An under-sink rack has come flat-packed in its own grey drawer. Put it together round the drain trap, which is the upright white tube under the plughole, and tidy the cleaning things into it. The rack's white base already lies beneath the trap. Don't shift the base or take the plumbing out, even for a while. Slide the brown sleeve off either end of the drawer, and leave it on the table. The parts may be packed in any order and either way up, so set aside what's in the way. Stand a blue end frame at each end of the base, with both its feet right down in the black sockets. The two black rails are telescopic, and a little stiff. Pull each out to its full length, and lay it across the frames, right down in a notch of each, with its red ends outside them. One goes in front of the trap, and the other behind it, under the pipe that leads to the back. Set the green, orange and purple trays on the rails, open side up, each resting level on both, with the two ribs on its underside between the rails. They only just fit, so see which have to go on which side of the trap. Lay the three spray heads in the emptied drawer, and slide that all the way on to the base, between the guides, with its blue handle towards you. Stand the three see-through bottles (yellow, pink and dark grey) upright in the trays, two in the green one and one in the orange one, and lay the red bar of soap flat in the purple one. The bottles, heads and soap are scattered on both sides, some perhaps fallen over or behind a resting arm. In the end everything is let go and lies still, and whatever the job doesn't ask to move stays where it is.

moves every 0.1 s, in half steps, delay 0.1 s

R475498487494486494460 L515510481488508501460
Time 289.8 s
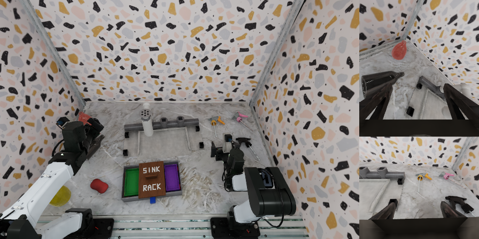C550 R557693375492525596599495510092 L400661374475541588571446545092

R451496475489474487460 L530522464474518499460
R432492464485464483460 L543528448464526500460
R418496458481456479479 L551522441462530500475
R415510457475454477488 L557518441460534502485
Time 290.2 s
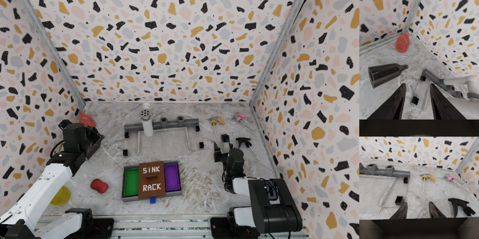C550 R552690372483528595598490520039 L403666369480552583573451548037

R418514458473454475500 L557524437458536502500
R417512456473454475500 L554528435456536502500
R417512454473454475500 L554530431456536502500
R419508452475452475500 L554528431456536502500
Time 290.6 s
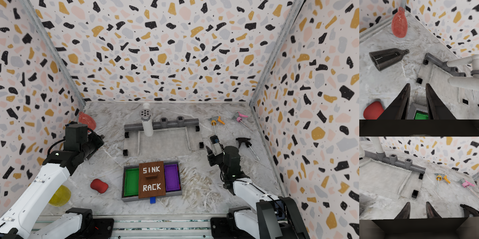C550 R539690366467540586589483542033 L411670361493568573580460545029

R421508450475452475500 L552528431456534500500
R423504450475454475500 L552530431456534500500
R421500448477454475500 L550532429454534501500
R423498448477454477500 L550532427454534503500
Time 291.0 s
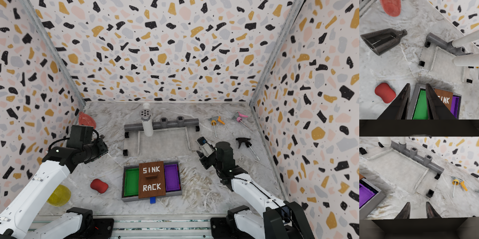C550 R527690360454553571575480564033 L419675352504582557586469539029

R425500448477454477500 L550530429454534503500
R427506446475454477500 L550528429456534500500
R427506444477454475500 L548528429456534500500
R429502444477454477500 L546526427456534500500
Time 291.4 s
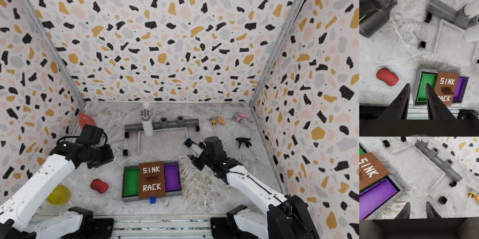C550 R515688354446565554556479580033 L427681343511592537592477531029

R429500446477454477500 L546524427456534500500
R431498446477454477500 L546524427454534499500
R431498444477454477500 L546524427454532499500
R433498440477454477500 L531512446468522500500
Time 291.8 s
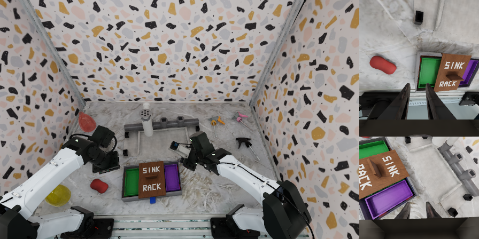C550 R503687348444575535534482592033 L434686334514598514596483520029

R433498440475454477500 L516500465480514499500
R457500452481468483500 L505490482492508498500
R463502454481470483500 L501490488494506498500
R469502454481472485500 L501492490496504498500
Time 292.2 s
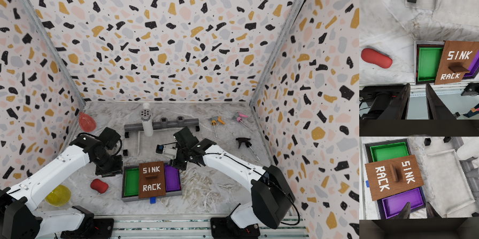C550 R492687343447583518514488598033 L437688329515599503598484516029

R462498458481470485500 L502492492
R474498465485476491500 L502492494
R480498465485480491500 L500494496
R484498467485482491500 L500498496
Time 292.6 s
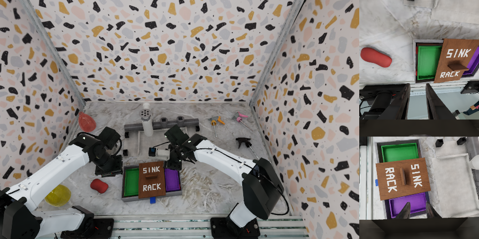C550 R487687340451587507502492600033 L437687329516599502598484514029

R478496469488482493500
R480498471488484493500
R484498471488484493500
R482498473488484495500
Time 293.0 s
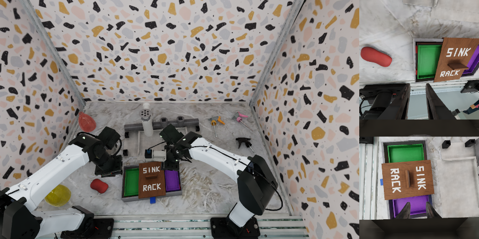C550 R484686338454589502495495600033 L437687328516599502598484514029

R482496473488484495500
R486498473488486495500
R491498476490490497500
R495498478492492496500
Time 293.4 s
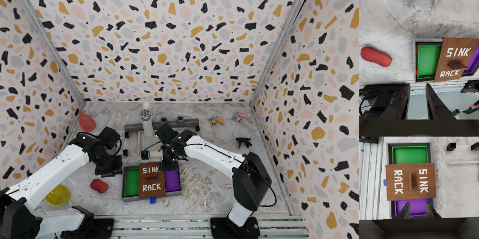C550 R482686337456590498490498599033 L437687328516599502598484514029

R497498480492494498500
R497498482492494498500
R497498484492496498500
R497498486492496498500
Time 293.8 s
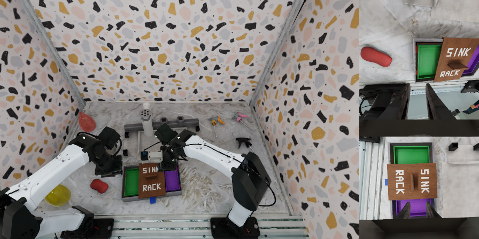C550 R482686336456590496489499599033 L437687328516599502598484514029

R497498488494496500500
R497498490
R500500494
hold
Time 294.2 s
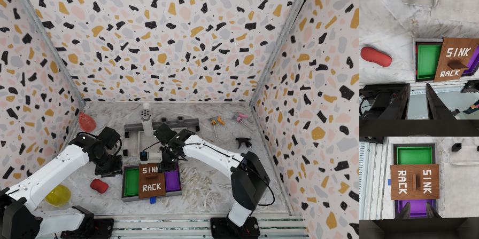C550 R481686334457590493487501599033 L437687328516599502598484514029

hold
hold
hold
R486524493 L500522494
R471550486 L499544486
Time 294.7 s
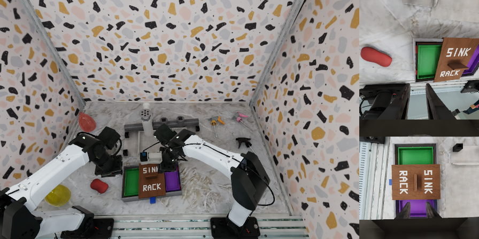C550 R481686334457590493487502599033 L437687328516599501598484514029

R471556484 L499546486500498502500
R473568487 L504550492
R474568497 L508552504508496498500
R472562502504506500500 L508556506508496498500
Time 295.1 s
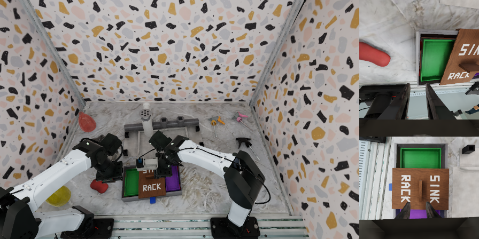C550 R476693330457590490484503599033 L436695324515599498598486515029

R476560503504506500500 L511550509508496498500
R486540509504506500500 L515538517508498498500
R495524512504506500500 L515536517508498498500
R501514512504506500500 L511528515
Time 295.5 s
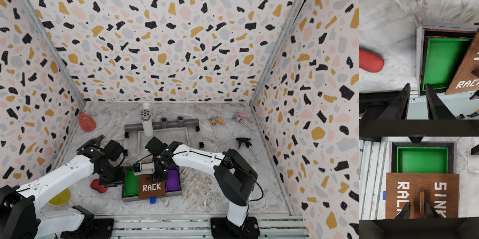C550 R473700329456589490483503599033 L437702323515599499598485515029

R504512508504506498500 L507518512
R506512508504506496468 L505508512
R508514506502506496468 L502506508
R508512504502506496487 L500506506500498502472
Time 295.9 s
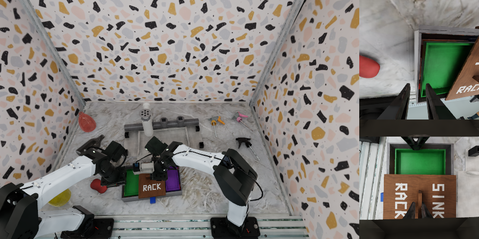C550 R472700330455589491484502599009 L438704324516599501598484515029

R510512499500502496495 L500506504500498502472
R510512499500502496495 L500506502500500502490
R510512499500502496495 L502506504
R510512499 L502506504
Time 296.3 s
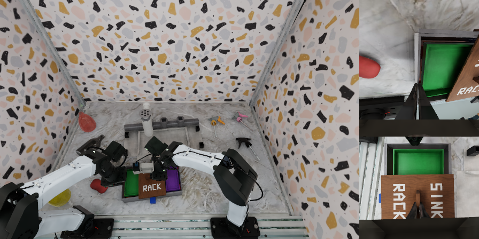C550 R472700330455589492485501599006 L438704324516599501598484515003

R510512499 L502506504
R510512499 L502506504
R510512499 L502506504
R510512499 L502506504
R510512499 L502506504
R540512504 L502506504
R569512508 L502506504
R566512504 L502506504
R589514507499500490495 L500506502
R603512510499500490495 L500506502
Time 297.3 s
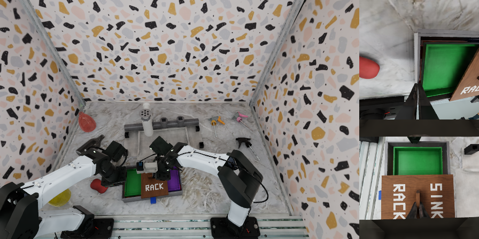C550 R475700331452587493485500599006 L438704325516599501598484514003

R587512507499500490495 L500506502
R593512507499498490495 L498506502
R597512507499498490495 L498506502
R584510505499500488495 L498506502
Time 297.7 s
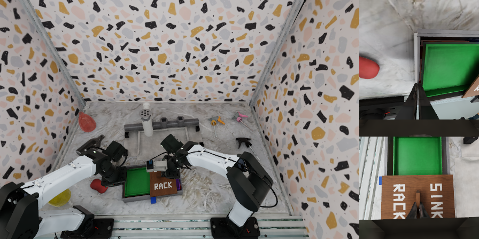C550 R486700333451587492485500599006 L439704325516599501598484514003

R592510505499500488495 L498506502
R597510507499500488495 L498506502
R588510503499500488495 L498506502
R594510505499500488495 L498506502
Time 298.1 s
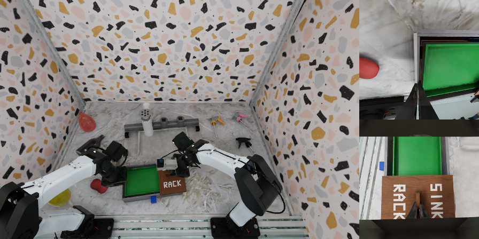C550 R496700335451587492485500599006 L439704325516599501598484514003

R596510505499500488495 L498506502
R584510501499500488495 L498506502
R586510501499500488495 L498506502
R582510499499500488495 L496506502
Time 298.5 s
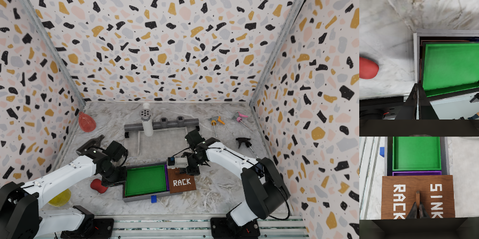C550 R506700337451587492485500599006 L439704325516599501598484515003

R584510499499500488495 L496506502
R568510496499500486495 L496506500
R560510495499500486495 L496506500
R556510495499500486495 L496506500
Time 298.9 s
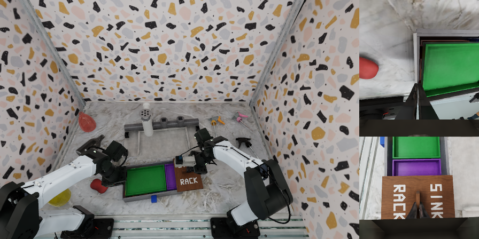C550 R514700338450586492485500599006 L439704325516599501597484515003

R558510495499500486495 L496506500
R554508493499500486495 L496506500
R550510493499500486495 L496506500
R548508491499500486495 L496506500
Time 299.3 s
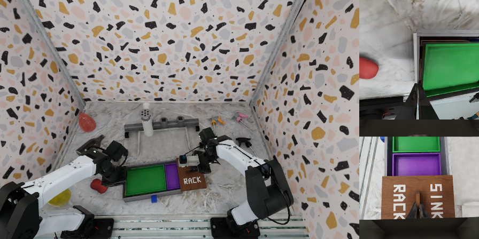C550 R518700339450586492485500599006 L439704325516599501597484515003

R548510491499500486495 L496506500
R548508491499500486495 L496506500
R544510492499500486495 L496506500
R536508490499500488495 L496506500
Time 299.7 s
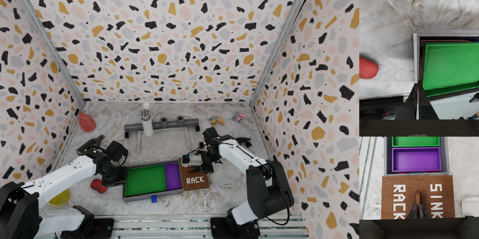C550 R522701339452588493486501599006 L439704325516599501597484515003

R519500489 L496506500
R511496487 L496506500
R509494487 L496506500
R509494487 L496506500
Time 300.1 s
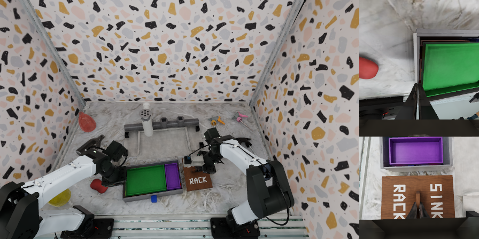C550 R524702339456589493486501599006 L439704325516599501597484515003

R507494490 L496506500
R504494494 L496506500
R502496496 L496506500
L496506500
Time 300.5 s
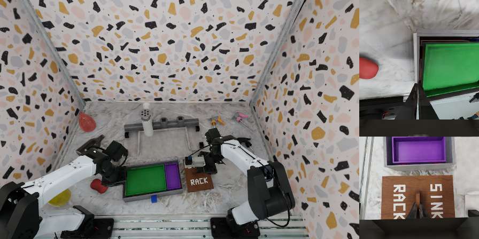C550 R525702338456589492486502599006 L439704325516599501597484515003

L496506500
L496506500
L496506500
R524500499500516500495 L496506500500500502518
R548502495500532500495 L496506500500500502518
R568502494502544500495 L496504500500500502513
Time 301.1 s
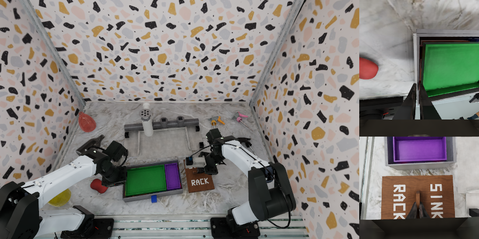C550 R528702337456589493489502599006 L439705325516599501597484515013

R572500496502550500495 L496500500
R562502501502546500495 L494468498
R552504503500540500495 L492438498
R544504504500536500495 L494408498
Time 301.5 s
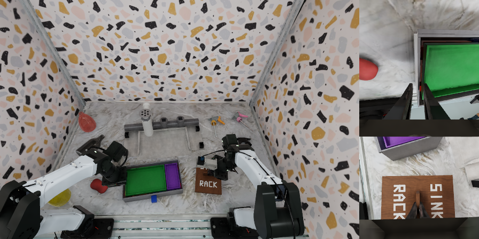C550 R539702335456589505514501599006 L439704325516599500598485515020

R530502504500524500495 L496418498
R540502504502530500495 L487438489502514498500
R554502501502538500495 L479460477500526498500
R570506496500548500495 L479464481502540496500
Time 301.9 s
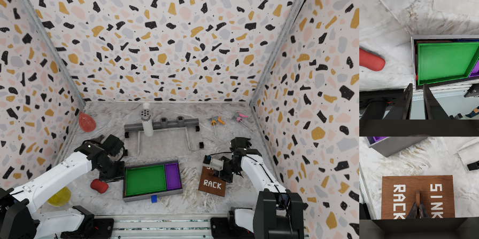C550 R546702334457589512529501596006 L438694326516599502598483513020

R574504496500550500495 L487462489506550492500
R572504496498550500495 L493464490507558490500
R572504494498550500495 L497468490507562488500
R572506492498550500495 L497468488509564485500
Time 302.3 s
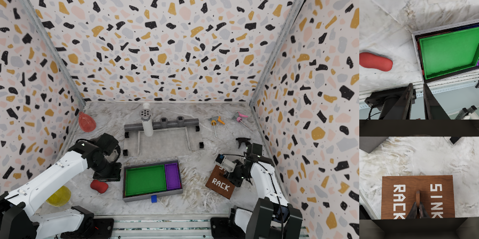C550 R559703333462589525555500584006 L435692324517599500598483493020

R574506492498550502495 L497466488509564483500
R574506492498548502495 L497464488509564483511
R574504494498548502495 L497464488509564483511
R574504494498548500495 L499466488509564483506
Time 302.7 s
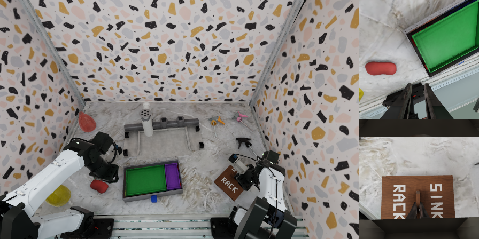C550 R571703331470589534576501565006 L433690323520598497592480467027

R576506496500550500495 L497468486509564481500
R578506496500550500495 L497468484509564481500
R580508498500550500495 L497468484509564481500
R578508500500550500495 L499468484509564481500
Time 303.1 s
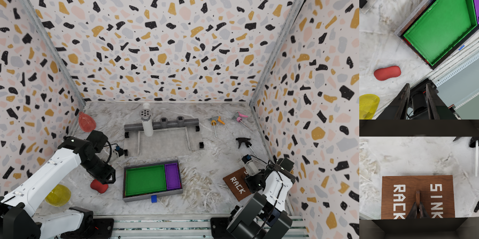C550 R582704329479589540590502543006 L431688322524597494578477442030

R578508502500552500495 L499468484507564482500
R574508502502552498495 L499470484507564482500
R570508504502554498495 L497470484505564482500
R562516505502542498495 L499472484505558482500
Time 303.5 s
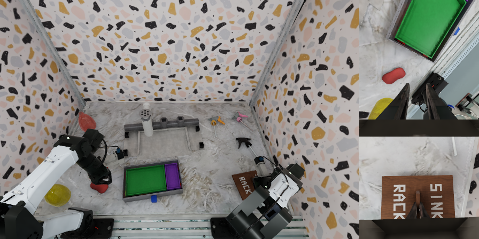C550 R592705327490590543598503518006 L429685321525596490558477422030

R554524505500528498495 L501472484503550484500
R548526503500518498495 L503476484503542484500
R540522506502512498495 L505476486501534486500
R530520506502508496495 L505478488501530486500
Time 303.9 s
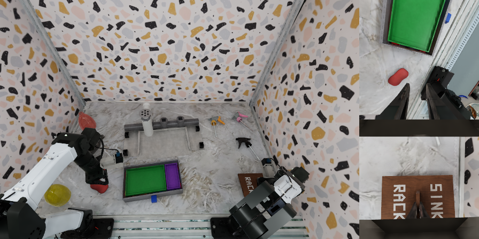C550 R598708326495590543600504504006 L427684320526596486538477411030

R521520509502504496495 L507478490501526486500
R515520509 L505478490501524486500
R512520507 L505478490499522486500
R514520507 L505478490499522486500
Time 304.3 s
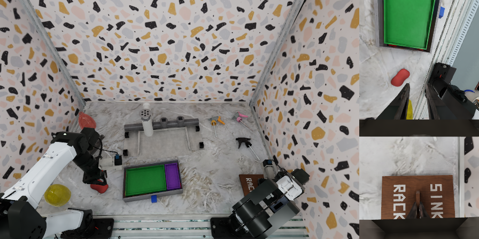C550 R600711326496590543600503502006 L427683320526595484527477406030

R512520507 L507478490499520488500
R510518507 L509480489499516488500
R506514504 L510480491499510490500
R504514502 L510482491497506490500
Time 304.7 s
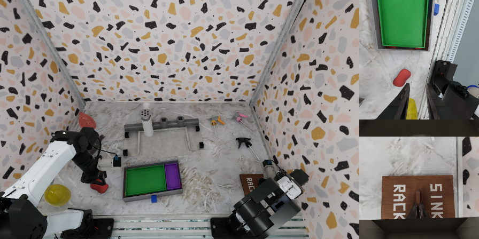C550 R601712327498589545600501503006 L426683319526595483519477404030

R502514500 L510482491497504490500
R502512500498504502519 L510482491497502490500
R502512500498504502519 L510486493498502492500
R502510500498502502515 L508490494498500494500
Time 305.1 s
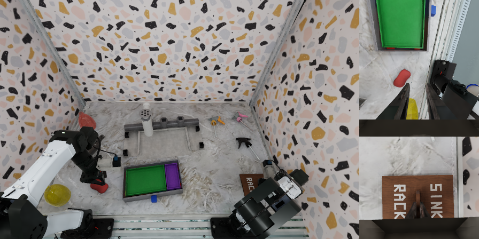C550 R601713327498589545600502502016 L427681319527595482516477404030

R506502504 L506494496
R508496506 L504498498
R506494504
R504494504
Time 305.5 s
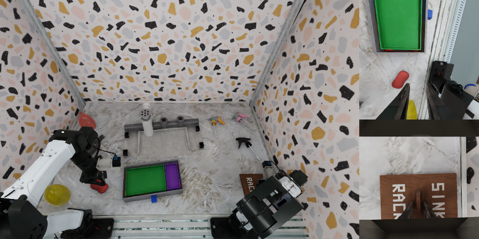C550 R601714327497590544600503501023 L428680318529594481516475404030

R504496502
R504496502
R502496504
R504496502
R504496504
R504496504
R502496502
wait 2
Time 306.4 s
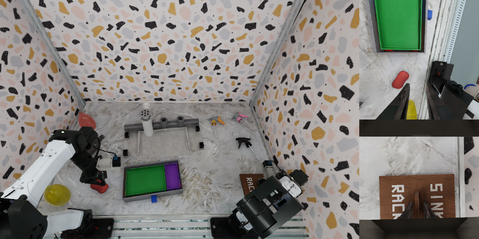C550 R602714327498590544600502501023 L428680318530594481516475404030

hold
R496452500
R494404500
R456386500
R409398493496498502500
R373452483489498511500
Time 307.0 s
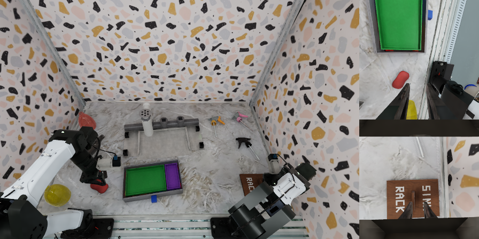C550 R602699330503588548600495502023 L428680318530594481516476404030

R374488475485500515500
R393506476485506513500
R425516476485510511500
R429518478484512509500
